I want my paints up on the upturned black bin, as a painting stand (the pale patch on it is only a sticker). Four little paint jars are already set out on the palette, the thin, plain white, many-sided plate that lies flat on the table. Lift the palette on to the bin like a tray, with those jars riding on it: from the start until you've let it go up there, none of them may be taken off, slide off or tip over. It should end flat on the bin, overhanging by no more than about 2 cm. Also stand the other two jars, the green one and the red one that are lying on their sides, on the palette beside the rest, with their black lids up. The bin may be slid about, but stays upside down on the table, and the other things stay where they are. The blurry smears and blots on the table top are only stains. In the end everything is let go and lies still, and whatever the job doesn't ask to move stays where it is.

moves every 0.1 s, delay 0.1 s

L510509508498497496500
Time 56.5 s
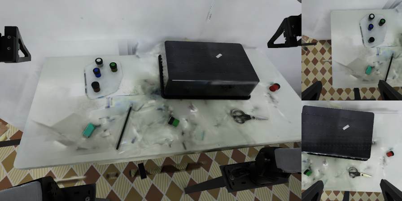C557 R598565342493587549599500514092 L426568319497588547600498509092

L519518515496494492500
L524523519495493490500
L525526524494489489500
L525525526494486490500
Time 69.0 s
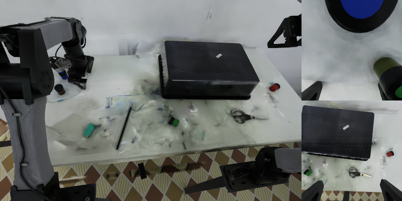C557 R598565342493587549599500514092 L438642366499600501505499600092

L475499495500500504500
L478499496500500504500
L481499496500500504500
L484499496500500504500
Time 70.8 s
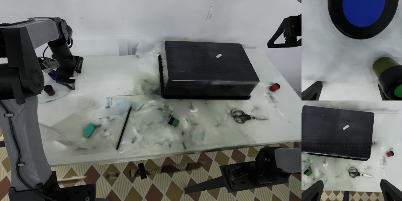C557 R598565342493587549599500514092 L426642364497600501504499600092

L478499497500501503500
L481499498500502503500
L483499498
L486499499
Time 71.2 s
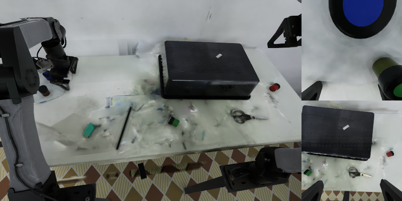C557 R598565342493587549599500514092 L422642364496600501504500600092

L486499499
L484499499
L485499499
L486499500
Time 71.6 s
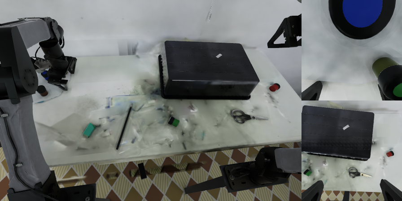C557 R598565342493587549599500514092 L420642363496600501505500600092

L488499500
L490499500
L490499500
L491499500
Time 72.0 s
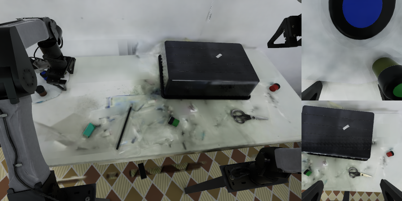C557 R598565342493587549599500514092 L419642363496600501505500600092

L491499501
L494499501
L496499501
L497499502
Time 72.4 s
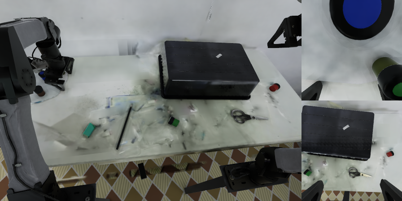C557 R598565342493587549599500514092 L418642363495600500505500600092

L498499502
L498499502
hold
hold
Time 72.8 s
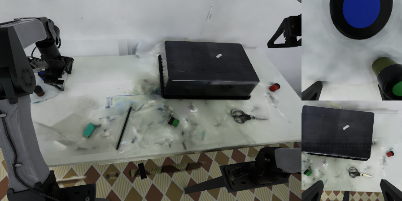C557 R598565342493587549599500514092 L417642363494600500505500600092

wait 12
L508486501505500500500
L514474501509499500500
L513459500517499501500
L510443500525499502500
L503434506532497500500
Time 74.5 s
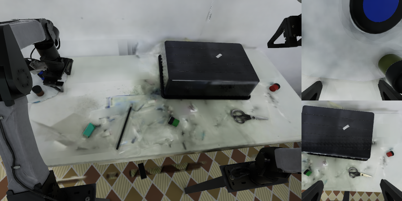C557 R598565342493587549599500514092 L418639359493600505504496600092

L497433513536495498500
L488444513534493493500
L480455511532491490500
L474461509531490488500
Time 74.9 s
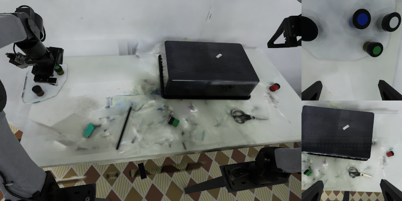C557 R598565342493587549599500514092 L414624359495595530498470595092

L476461508531492487500
L478456510533494488500
L478452511535495489500
L476452510536496490500
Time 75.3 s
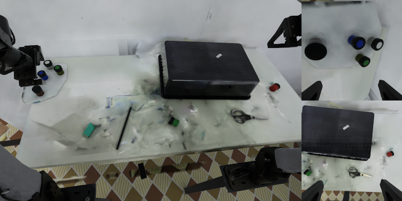C557 R598565342493587549599500514092 L403619357500587549481452586092

L475453510537498491500
L472455508538500493492
L472457507539501496492
L470459506540503499487
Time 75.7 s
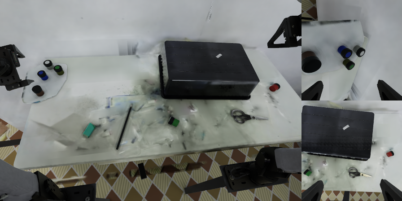C557 R598565342493587549599500514092 L391616355503573569468436569085

L469458505541505501491
L467461504541507505483
L466468502539509507488
L479478503531510507493
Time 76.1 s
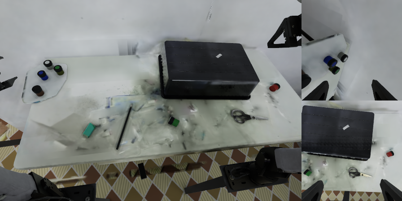C557 R598565342493587549599500514092 L376611353501549587464418546065

L484488501529513508490
L486489500530516511490
L488498499531520513490
L492505496530522514495
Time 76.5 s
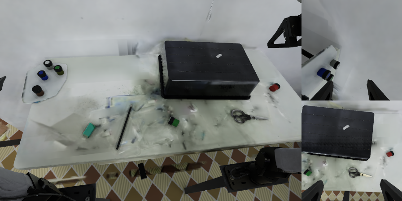C557 R598565342493587549599500514092 L367618352506530595468410530054

L501505498529525517500
L508499502529527521500
L514497503527529524500
L517501501524530524500
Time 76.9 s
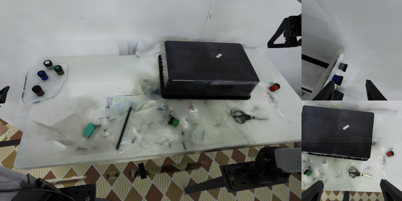C557 R598565342493587549599500514092 L365630352522511597476404516052

L520509499520528522500
L522517496517525520500
L521510494512518516500
L525504501509513513500
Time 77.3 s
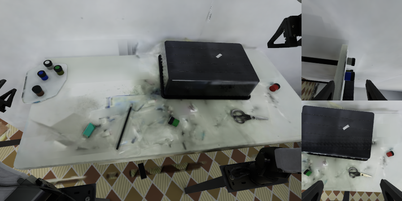C557 R598565342493587549599500514092 L367640353540501592490401505052

L527496509507509511500
L522494511506506510500
L525497515505506508500
L524497516504504507500
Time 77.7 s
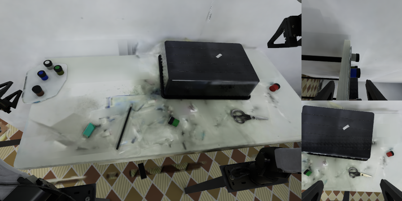C557 R598565342493587549599500514092 L372640355545500590494400503052

L521498515504503506500
L517497514504502505500
L514498511503501504500
L512497509503501504474
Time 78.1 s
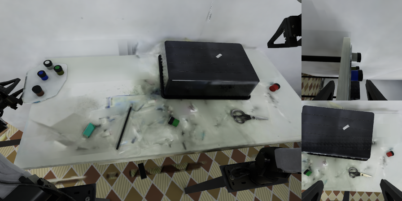C557 R598565342493587549599500514092 L376640358546500589495400503052

L511496509503501505474
L511496510503501505486
L512495511503501504500
L511494511503501504500
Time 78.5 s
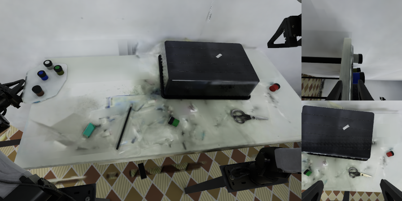C557 R598565342493587549599500514092 L377641360546500589496400502026

L509494508503501504500
L507494505503501504500
L506494504503501504500
L506494503503502504500
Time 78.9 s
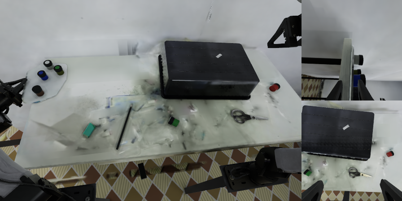C557 R598565342493587549599500514092 L378641362546500589496400502026

L506494503503502504500
L505494502503501504500
L503494501503501503500
L501495500502500503500
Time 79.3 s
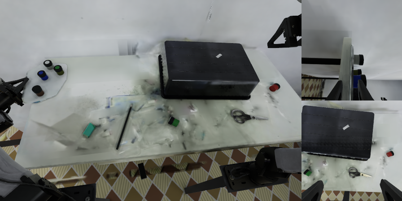C557 R598565342493587549599500514092 L380640363547500588498400501026

L500496499
L500497499
L500497499
L500497499
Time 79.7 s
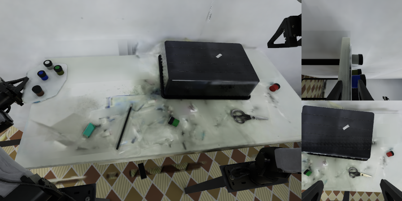C557 R598565342493587549599500514092 L380640363547500588500400500026

L500497499
L500497500
L499497500
L499496500
